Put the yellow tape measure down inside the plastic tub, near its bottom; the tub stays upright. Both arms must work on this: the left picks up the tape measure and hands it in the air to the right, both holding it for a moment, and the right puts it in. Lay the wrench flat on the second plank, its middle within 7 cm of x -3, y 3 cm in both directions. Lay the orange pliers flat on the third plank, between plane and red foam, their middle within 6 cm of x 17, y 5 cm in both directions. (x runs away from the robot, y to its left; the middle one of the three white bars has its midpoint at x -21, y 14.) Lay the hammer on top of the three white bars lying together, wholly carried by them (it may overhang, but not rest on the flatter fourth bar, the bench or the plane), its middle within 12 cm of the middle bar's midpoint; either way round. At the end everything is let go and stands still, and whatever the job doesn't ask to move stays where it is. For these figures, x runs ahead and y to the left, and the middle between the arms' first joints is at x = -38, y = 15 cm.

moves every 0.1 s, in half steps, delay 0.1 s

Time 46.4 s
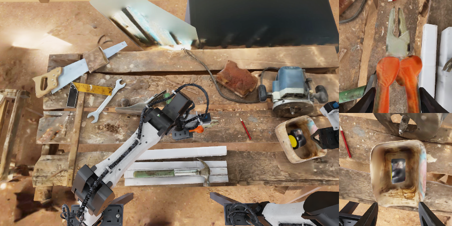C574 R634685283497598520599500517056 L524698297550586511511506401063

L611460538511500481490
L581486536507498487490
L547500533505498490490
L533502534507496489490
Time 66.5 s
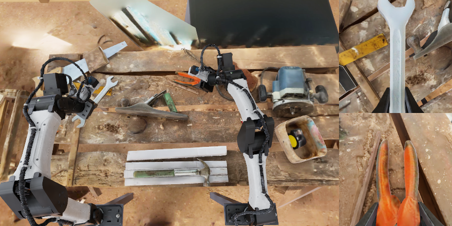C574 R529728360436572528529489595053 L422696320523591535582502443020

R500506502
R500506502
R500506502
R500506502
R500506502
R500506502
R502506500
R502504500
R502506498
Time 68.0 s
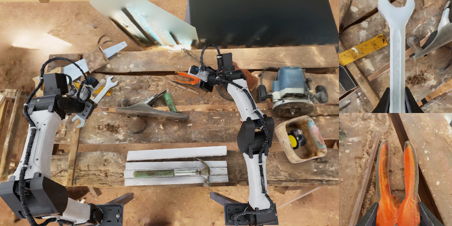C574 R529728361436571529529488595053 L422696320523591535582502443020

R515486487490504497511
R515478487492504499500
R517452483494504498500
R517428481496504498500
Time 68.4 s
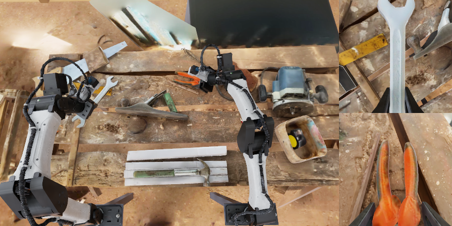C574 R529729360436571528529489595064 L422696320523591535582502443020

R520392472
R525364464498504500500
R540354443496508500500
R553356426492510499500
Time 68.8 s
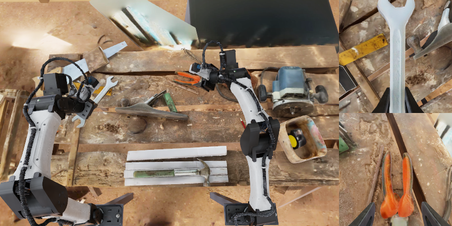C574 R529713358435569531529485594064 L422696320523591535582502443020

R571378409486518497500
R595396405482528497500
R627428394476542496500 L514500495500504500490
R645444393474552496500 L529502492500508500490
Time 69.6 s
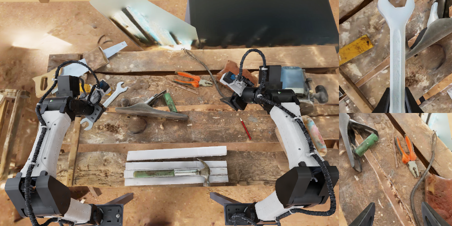C574 R556691327447575540556496582064 L433701316526592529577498436020

R647470395480558495500 L661458476516530499490
R643476393478556496500 L663452478518528497490
R627484394476550496500 L659452478518526497490
R613490399476546496500 L657454480518526497490
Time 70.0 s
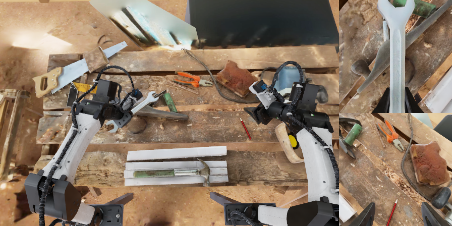C574 R580684312463577552579497562064 L464702309532592521559498419020

R582498418478534498500 L657454486516526495490
R557504436480524497500 L662456496518526493490
R531508452480516499500 L664466498514524493490
R517510461482510501500 L664478492510526495490
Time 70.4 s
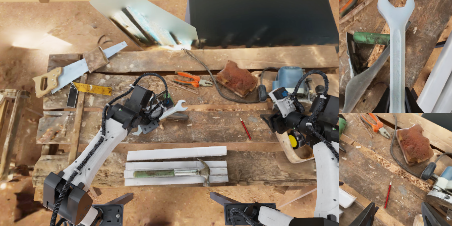C574 R589682306470579554585497552064 L488699304537591519544500410020

R513508463484508501500 L664480488510526497490
R513506465486508501500 L661480484508528497490
R514504467486508501500 L641496480506524500490
R512504467486508501500 L625512479502522500490
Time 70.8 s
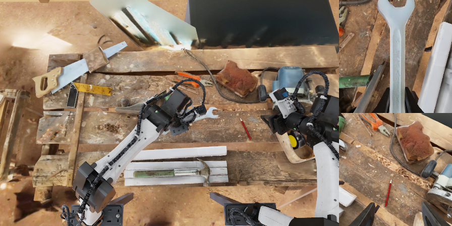C574 R590683306471580553586498551064 L516699301543589515527503404020

R510502471488508501500 L585544484498514504490
R504500478490504501500 L557566490496508506490
R501500486494502500500 L528578496498502506490
R499500492 L518576505
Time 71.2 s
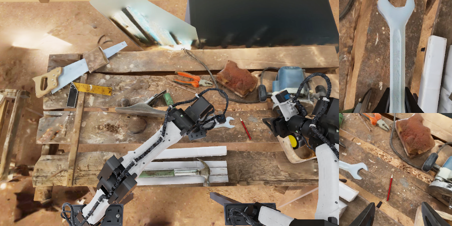C574 R591683302472582550587500549064 L531710296541591508517501401020

L513570513506498498490
R500496502 L513570519508498495490
R500496504 L514566521508496495490
R500496504 L513560519508496495490
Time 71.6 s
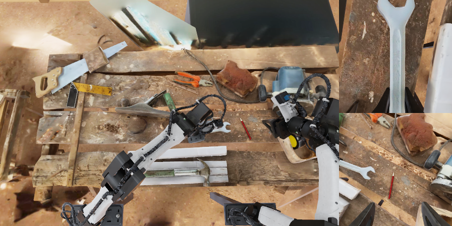C574 R591684301472583548587501548064 L531723295539592506516499401020

R500496504 L513544519508496493490
R500496504 L513532519510498493490
R500496504 L509528515506498496490
R500496504 L505528510
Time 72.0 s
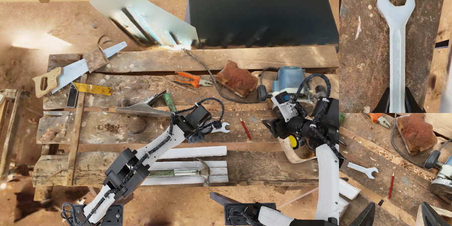C574 R591684301472583548587501548064 L532729296541591508516501401020

R500496504 L500516506
R500496504 L502504502500498502490
R500496504 L502504502
R500496504 L500504504
R500496504 L500504506
R500496504 L500504504
R500496504 L500504504
R500496504 L498504506
R500496504 L500504506
R500496504 L500504504
R500498504 L498504502
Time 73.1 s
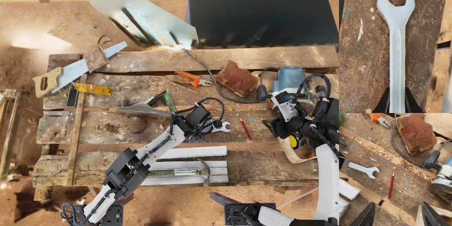C574 R591683301472583549588501548064 L533730297542590509517502401020

L496504500
L496504500
L496504500
L496504500
L496504500
L496504498
L496504498
L496504500
L496504500
L496504498
L498504498
L498504498
L498504498
L498504498
L498504498
L498504500
L500494496500500500520
L502486494500502498520
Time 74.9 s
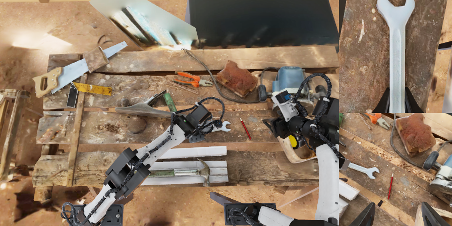C574 R591683302472582549588500548064 L533730297542590509517502402021

L504476494500502498518
L503466492
L503440490
L505416492
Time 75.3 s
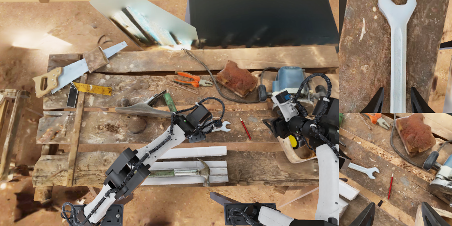C574 R591683302472582549588500548064 L532729297540591509518502402039

L506382494
L504358494
L499358490
L493366488498500496500
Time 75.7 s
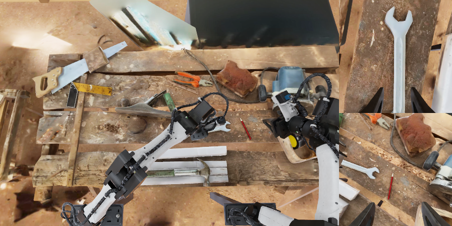C574 R591683302472582549588500548064 L534719299541591510518502402039

L487394485
L485416485498500500500
L487446483
L489458483
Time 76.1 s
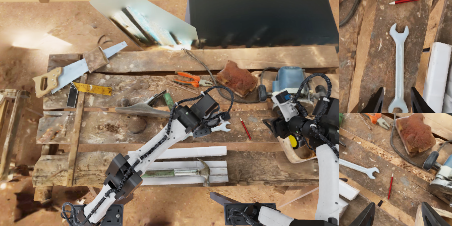C574 R591683302472582549588500548064 L534708299541591510518503402039

L493462486
L497462490
L499460492500502494500
L499460492500500494500
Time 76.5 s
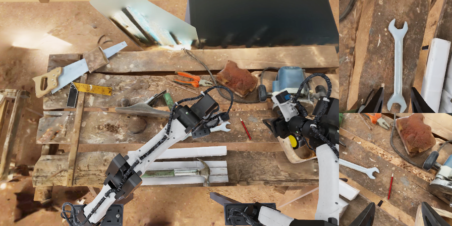C574 R591683302472582549588500548064 L533708298538592509518502402039

L502462494502502494500
L504466494502502494500
L504466496501502492500
L504468496501502492500
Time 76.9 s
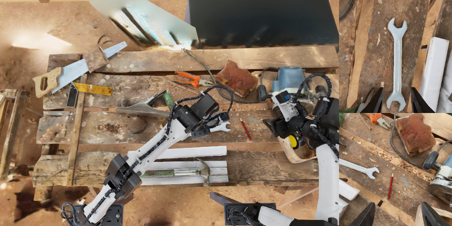C574 R591683302472582549588500548064 L532707298538592509518502402039

L506474498502502494500
L506488496
L504504496
L500512496
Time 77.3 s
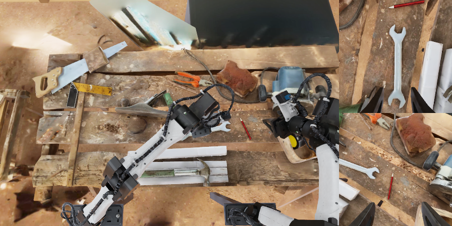C574 R591683302472582549588500548064 L533701298541591510518503402039

L500512498
L498512498
L498512498
L498512498
L498512498
L498512500
L498512500
L498510500
L500510498
L500510498
L500508500
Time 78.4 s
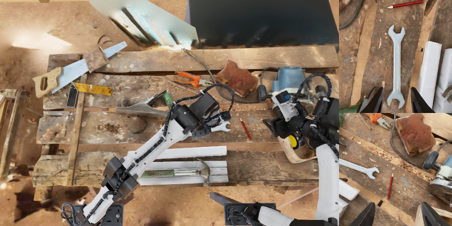C574 R591683302472582549588500548064 L533702297541591509518502402039

L500506502
L500504502
L500504502
L500504502
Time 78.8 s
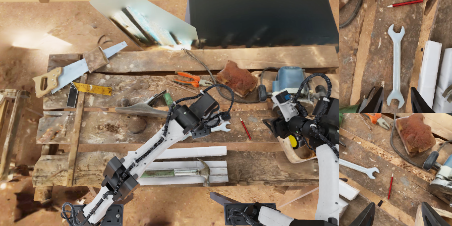C574 R591683302472582549588500548064 L533702297541591509518502402039

L502504500
L502504500
L500504502
L500504502
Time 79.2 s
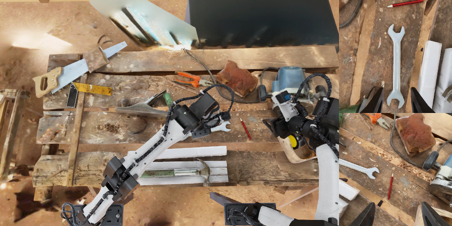C574 R591683302472582549588500548064 L533702297541591509518502402039

L500504502
L502504500
hold
L500504502
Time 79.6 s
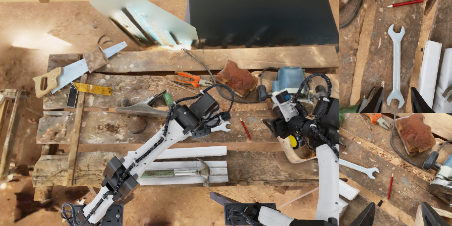C574 R591683302472582549588500548064 L533702297541591509518502402039

L500504502
done
